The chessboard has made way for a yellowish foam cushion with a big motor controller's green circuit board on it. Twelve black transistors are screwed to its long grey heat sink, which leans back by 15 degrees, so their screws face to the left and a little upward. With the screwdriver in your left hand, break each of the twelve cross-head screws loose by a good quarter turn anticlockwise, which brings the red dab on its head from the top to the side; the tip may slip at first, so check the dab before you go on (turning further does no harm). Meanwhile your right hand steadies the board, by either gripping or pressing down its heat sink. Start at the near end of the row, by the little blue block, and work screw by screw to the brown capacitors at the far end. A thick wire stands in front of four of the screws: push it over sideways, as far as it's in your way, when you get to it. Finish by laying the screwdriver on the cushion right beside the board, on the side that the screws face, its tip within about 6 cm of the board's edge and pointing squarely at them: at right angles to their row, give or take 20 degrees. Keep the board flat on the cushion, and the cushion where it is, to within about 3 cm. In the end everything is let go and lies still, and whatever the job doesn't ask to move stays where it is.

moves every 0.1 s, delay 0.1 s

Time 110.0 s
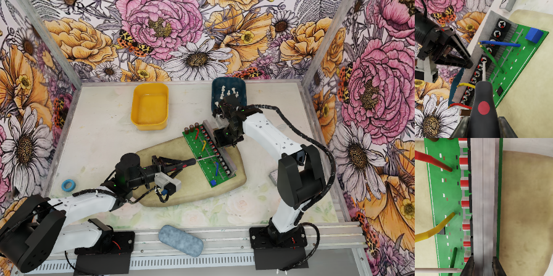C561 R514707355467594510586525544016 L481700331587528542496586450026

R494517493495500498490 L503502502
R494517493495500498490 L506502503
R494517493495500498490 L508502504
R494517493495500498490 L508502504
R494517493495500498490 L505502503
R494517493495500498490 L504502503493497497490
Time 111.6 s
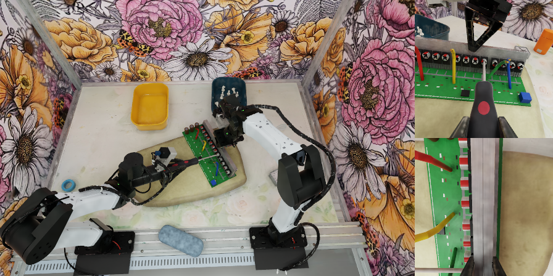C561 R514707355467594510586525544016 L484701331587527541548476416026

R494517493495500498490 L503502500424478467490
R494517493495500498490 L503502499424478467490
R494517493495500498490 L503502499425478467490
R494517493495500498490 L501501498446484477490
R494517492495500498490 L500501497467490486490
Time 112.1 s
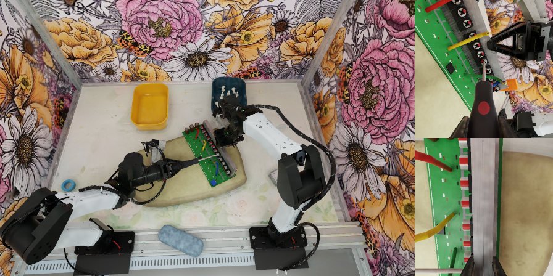C561 R514707355467594510586525544016 L484700332587527542536408485026

R494517492495500498490 L500500497484495493490
R494517492495500498490 L500500497492498497490
R494518493495500498490 L500500497496499499490
R494518493495500498490 L500500497
R494517493495500498490 L500501497
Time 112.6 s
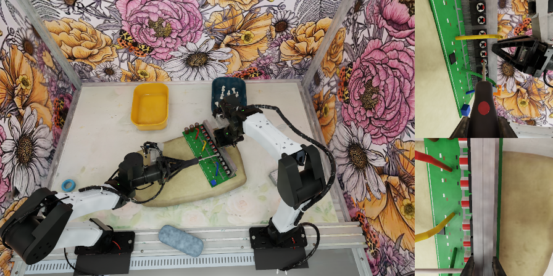C561 R514707355467594510586525544016 L484700332587527542526404508026

R494517492495500498490 L500500497
R494517492495500498490 L500500497
R494517492495500498490 L500500497
R494518493495500498490 L493498494508502504490
R494517493495500498490 L486497492514504507490
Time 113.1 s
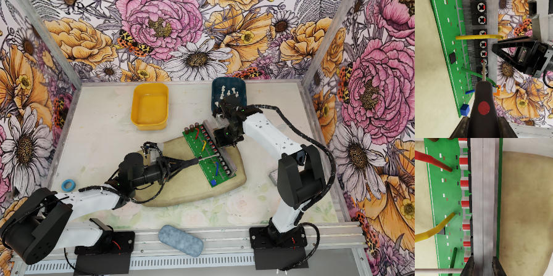C561 R514707355467594510586525544016 L484700332587527542526404508026

R494518492495500498490 L485497492514504507490
R494518492495500498490 L487498491511504505490
R494517493495500498490 L489503492506503504490
R494517493495500498490 L489509495508505507490
R494518492495500498490 L489511498511506509490
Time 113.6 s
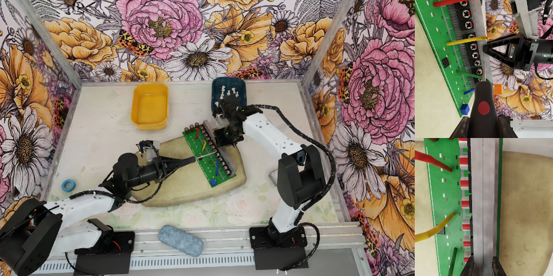C561 R514707355467594510586525544016 L481696331587525544529405495026

R494518492495500498490 L490511500513506510490
R494517493495500498490 L494510500516507511490
R494517493495500498490 L497509501517508512490
R494517492495500498490 L498508502516508511490
R494518492495500498490 L499505501533512517490
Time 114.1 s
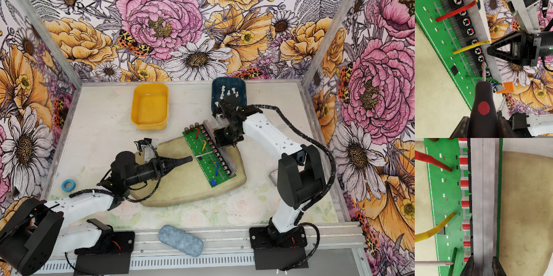C561 R514707355467594510586525544016 L478698333586526544538410479026

R494518492495500498490 L499503499550517524490
R494517492495500498490 L499502498564521530490
R494517493495500498490 L499501498571523533490
R494518493495500498490 L499501498575523535490
R494518493495500498490 L499501498576524536490
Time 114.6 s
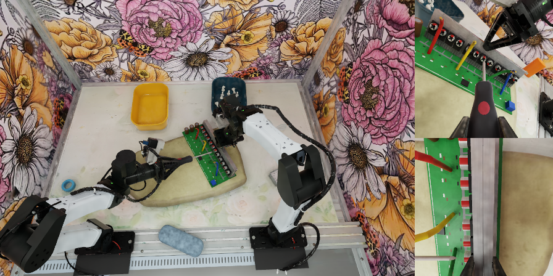C561 R514707355467594510586525544016 L478699333586527543551453428026

R494517492495500498490 L499501498577524536490
R494517493495500498490 L499501498578524536490
R494517493495500498490 L499501498578524536490
R494518493495500498490 L499501498577524536490
R494518492495500498490 L501501499563520530490
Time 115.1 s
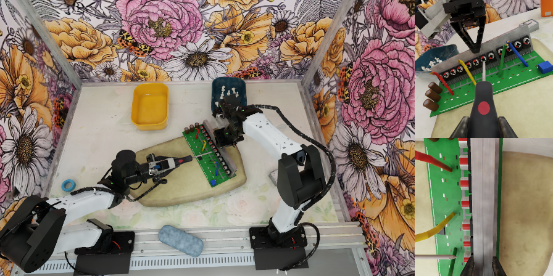C561 R514707355467594510586525544016 L478700333586528543526548416026

R494518492495500498490 L503502500549516523490
R494517493495500498490 L503502500531511515490
R494517492495500498490 L501503500518506509490
R494517492495500498490 L501500499510504505490
R494518492495500498490 L500499499506503502490
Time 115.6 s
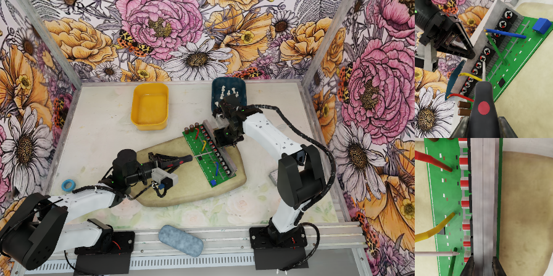C561 R514707355467594510586525544016 L478700334586529543499584446026

R494518493495500498490 L500500499504502502490
R494518493495500498490 L500500499503502501490
R494518492495500498490
R494517492495500498490
R494518492495500498490 L501500498
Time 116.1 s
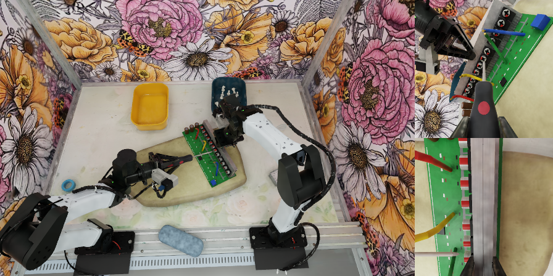C561 R514707355467594510586525544016 L478700334586528543496587450026

R494517493495500498490 L501500498
R494517492495500498490
R494518492495500498490
R494517493495500498490
R494517492495500498490
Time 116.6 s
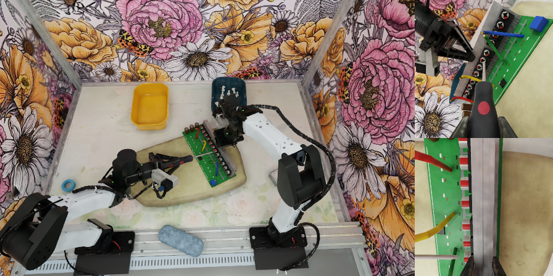C561 R514707355467594510586525544016 L478700334586528542496587450026

R494518492495500498490
R494517493495500498490 L502500502
R494518492495500498490 L504501504
R494518492495500498490 L505500505
R494517493495500498490 L504498504
R494517493495500498490 L502497502
R494518493495500498490 L501497501
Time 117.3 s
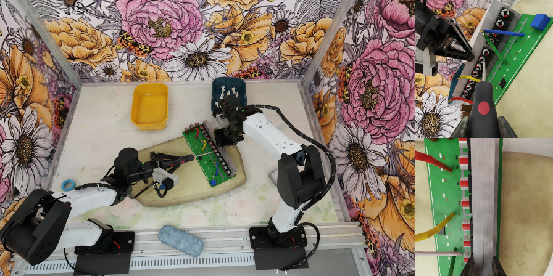C561 R514707355467594510586525544016 L479701335586529541496586450026

R494518492495500498490 L501498501
R494518493495500498490 L501498501
R494518492495500498490
R494517493495500498490
R494517493495500498490
R494518493495500498490
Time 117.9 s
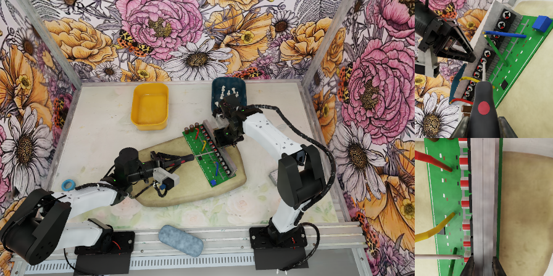C561 R514707355467594510586525544016 L479700335587528541496586450026

R494517492495500498490
R494518493495500498490 L502500502
R494518492495500498490 L505501503
R494517493495500498490 L507502504
R494518492495500498490 L507504505
R494518492495500498490 L505503504493497497490
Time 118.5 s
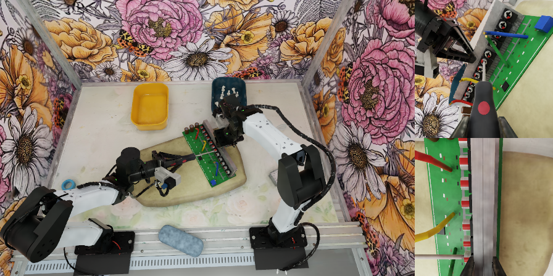C561 R514707356467594510586525544016 L481700336586528542496586450026

R494518492495500498490 L504502503486495494490
R494517492495500498490 L503502503466489485490
R494517492495500498490 L503502503449485477490
R494517492495500498490 L503502503437481472490
R494517492495500498490 L502502502430479469490
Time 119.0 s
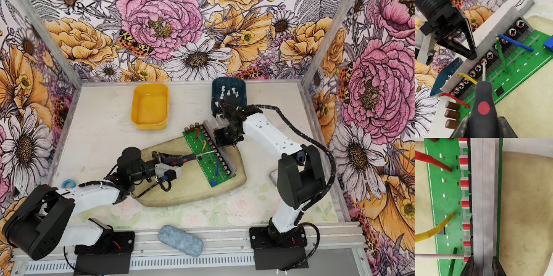C561 R514707356467594510586525544016 L481701336586528542515565426026

R494518492495500498490 L502502502427478468490
R494518492495500498490 L502502502425478467490
R494517492495500498490 L502503502425478467490
R494517492495500498490 L502503501424478466490
R494517492495500498490 L502503501424478466490
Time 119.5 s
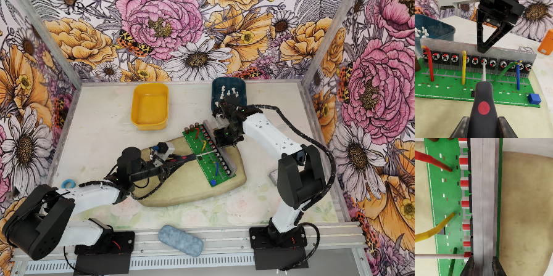C561 R514707356467594510586525544016 L481700336587528542548476416026

R494517492495500498490 L502503501424478466490
R494518492495500498490 L502503501425478466490
R494517492495500498490 L503502501425478466490
R494517492495500498490 L501502500446484476490
R494518492494500498490 L499501499467491485490
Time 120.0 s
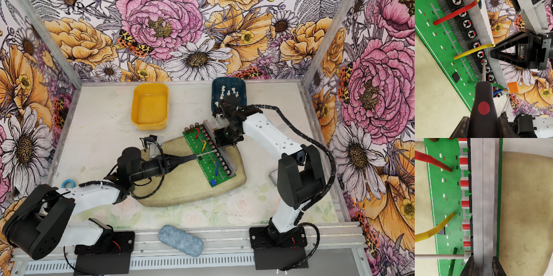C561 R514707356467594510586525544016 L482700336586528542536408486026

R494517492495500498490 L499501499484496493490
R494517492495500498490 L500501499493498497490
R494517492495500498490 L500501499497499499490
R494517492495500498490
R494517492495500498490
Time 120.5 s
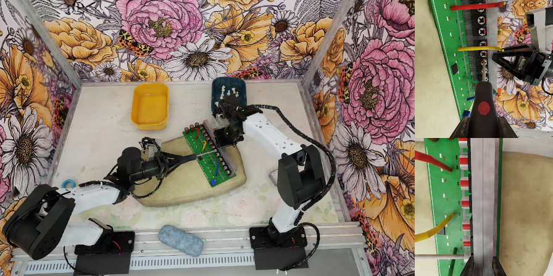C561 R514707356467594510586525544016 L481700336586528542527404508026

R494517492495500498490
R494517492495500498490
R494517492495500498490
R494518492494500498490 L492499496508502504490
R494518492494500498490 L486497493514504506490
R494517492495500498490 L485497492514504506490
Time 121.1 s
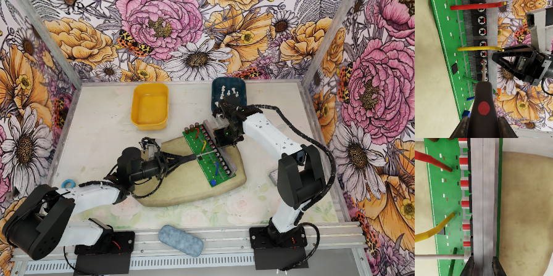C561 R514707356467594510586525544016 L481700336586528542528404507026

R494517492495500498490 L486498492511504505490
R494517492495500498490 L489501493506503504490
R494518492495500498490 L489507496509505507490
R494517492495500498490 L490510499512506509490
R494517492495500498490 L491511501513506509490
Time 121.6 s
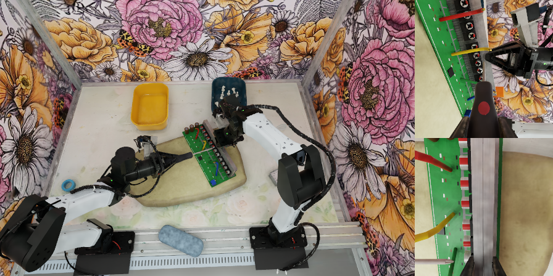C561 R514707356467594510586525544016 L478696336586525544531405493026

R494518492494500498490 L494510501516508510490
R494518492494500498490 L497510503518509511490
R494517492495500498490 L498507503517508510490
R494517492495500498490 L499503502534512517490
R494517492495500498490 L498502499550516524490
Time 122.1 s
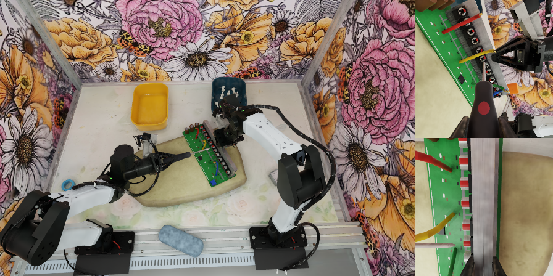C561 R514707356467594510586525544016 L476699337586527543540412474026

R494517492495500498490 L498503499564520530490
R494518492494500498490 L498503498571522533490
R494518492494500498490 L498503498574523535490
R494517492495500498490 L498503499576524536490
R494517492495500498490 L498503498577524536490
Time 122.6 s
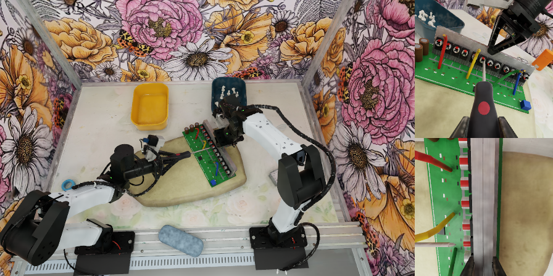C561 R514707356467594510586525544016 L476699338586527543550471418026

R494518492495500498490 L498503499577524536490
R494517492495500498490 L498503499577524536490
R494517492495500498490 L498503498577524536490
R494518492494500498490 L500504499563520530490
R494518492494500498490 L502505500549516523490
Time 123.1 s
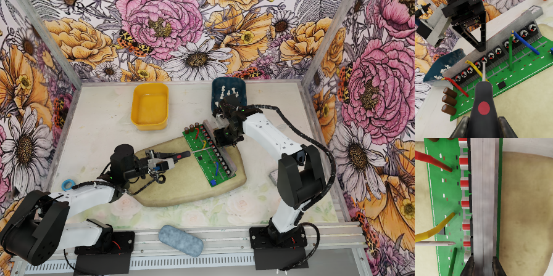C561 R514707356467594510586525544016 L476699338586528543517563425026

R494517492495500498490 L502504500531511515490
R494517492495500498490 L501503500518507509490
R494517492495500498490 L500501500510504505490
R494518492495500498490 L500501499506503503490
R494518492495500498490 L499502499503502502490
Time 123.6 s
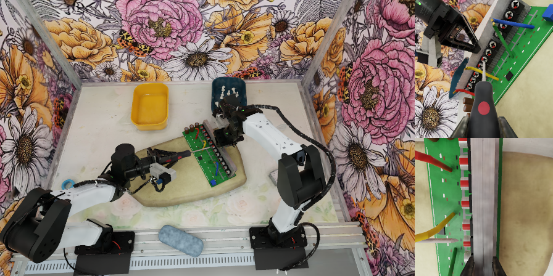C561 R514707356467594510586525544016 L476699339586528543498585448026

R494517492495500498490 L499502499
R494517492495500498490 L499502499
R494518492494500498490 L500502498
R494518492494500498490 L500502498
R494518492495500498490 L500502498
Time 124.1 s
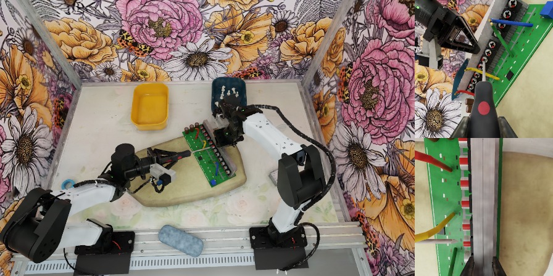C561 R514707356467594510586525544016 L476699339586528543496587451026

R494518492495500498490 L500502499
R494518492495500498490 L500502499
R494518492494500498490 L500502500
R494517492495500498490 L499502500
R494518492495500498490 L499502500
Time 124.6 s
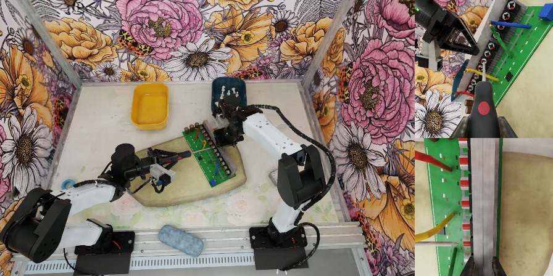C561 R514707356467594510586525544016 L476700338586528542496587450026

R494518492495500498490
R494518492494500498490
R494518492494500498490
R494517492495500498490 L501501503
R494517492495500498490 L504501505
R494518492495500498490 L504500505
R494518492495500498490 L503497504
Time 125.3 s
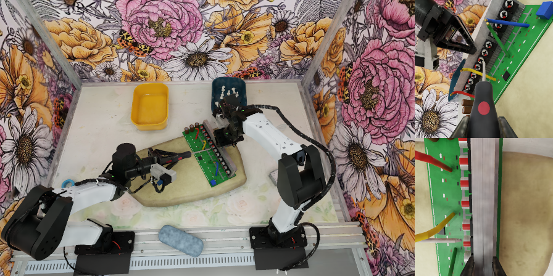C561 R514707356467594510586525544016 L477701339586529541495586449026

R494518492495500498490 L502496502
R494518492494500498490 L501496501
R494518492494500498490 L502496501
R494518492494500498490 L502496501
R494517492495500498490 L501496501
R494518492495500498490 L500497502
R494518492494500498490 L500497501
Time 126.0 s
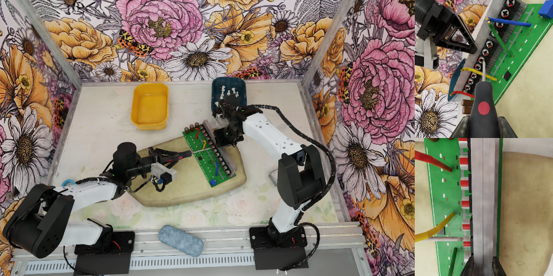C561 R514707356467594510586525544016 L477701339586529541495586448026

R494518492495500498490 L500497501
R494518492495500498490 L500498501
R494518492495500498490
R494518492494500498490
R494518492495500498490
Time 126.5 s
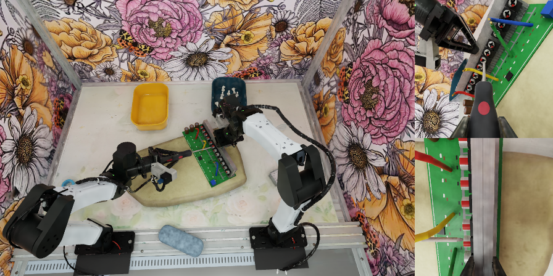C561 R514707356467594510586525544016 L477700340586529542496586449026

R494518492495500498490
R494518492494500498490
R494518492494500498490 L503500501
R494517492495500498490 L506500502
R494517492495500498490 L505500502
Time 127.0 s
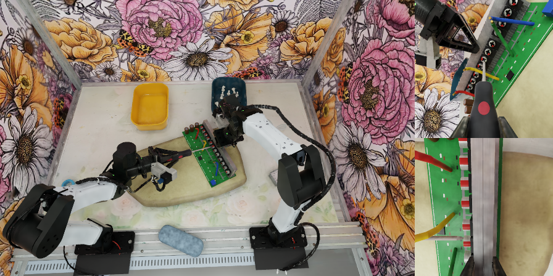C561 R514707356467594510586525544016 L477700340586528542496586450026

R494518492494500498490 L506502503
R494518492494500498490 L506504504
R494518492495500498490 L506504504492498496490
R494517492495500498490 L505503504485496493490
R494518492495500498490 L505503503466490485490
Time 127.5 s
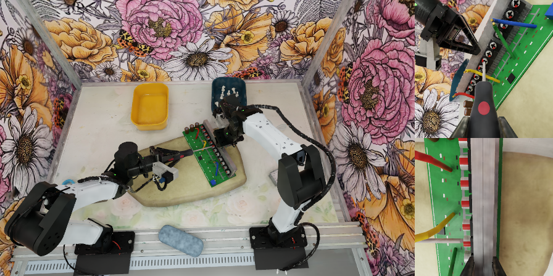C561 R514707356467594511586525544016 L478700340586528542498585447026

R493518492495499498490 L505502503449485478490
R493517492495499498490 L504502503436481472490
R493517492495499498490 L504502503430480469490
R493517492494499498490 L504502503427479467490
R493517492495499498490 L504502503425478467490
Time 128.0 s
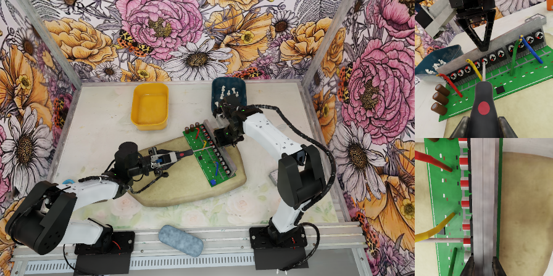C561 R514707356467594511586525543016 L478700340586528542532534412026

R493517492495499498490 L505502502424478466490
R493517492495499498490 L505502502424478466490
R493517492495499498490 L504502502424478466490
R493517492495499498490 L504502502425479466490
R493517492495499498490 L504502502425479466490
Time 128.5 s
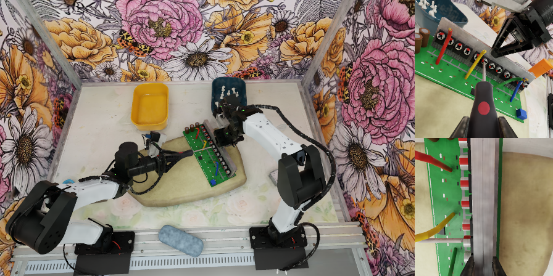C561 R514707356467594511586525543016 L479700340586528542550440438026

R493517492495499498490 L504502502425479466490
R493517492494499498490 L502501501446485476490
R493517492495499498490 L500500500467491485490
R493517492494499498490 L500500500484496493490
R493517492494499498490 L500500500493498497490
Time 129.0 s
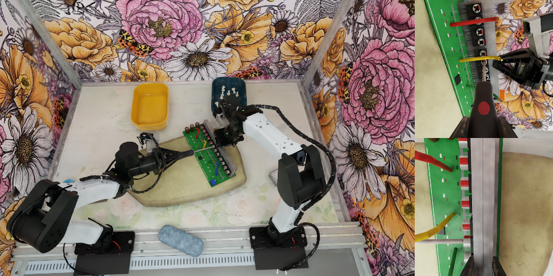C561 R514707356467594511586525543016 L479700340587527542529404503026

R493517492495499498490 L500500500497499499490
R493517492495499498490
R493517492494499498490
R493517492494499498490
R493518491494499498490
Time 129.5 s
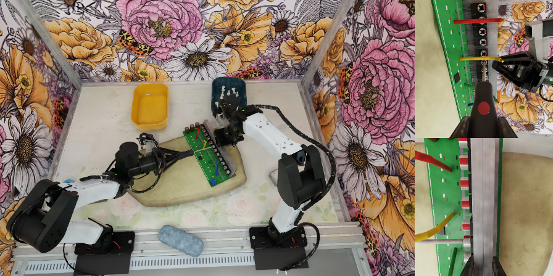C561 R514707356467594511586525543016 L479700340587527542526404508026

R493518491494499498490
R493517492495499498490 L494498497506502503490
R493517492495499498490 L490497495510503505490
R493517492494499498490 L487497494512504506490
R493518492494499498490 L489498494510504505490
R493518492494499498490 L490501492506504503490
R493517492495499498490 L492505490502504502490
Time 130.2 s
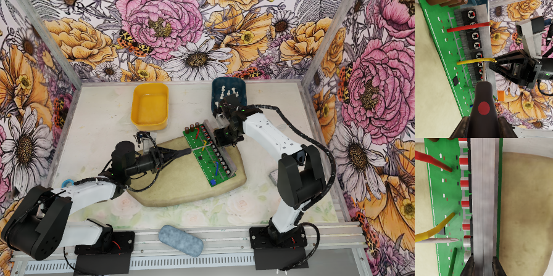C561 R514707356467594511586525543016 L477697341586526544531405497026

R493517492495499498490 L493509490507505505490
R493517492494499498490 L494510490513507508490
R493517492494499498490 L498510490518508511490
R493518492494499498490 L501509490522509512490
R493518492494499498490 L501508490536513518490
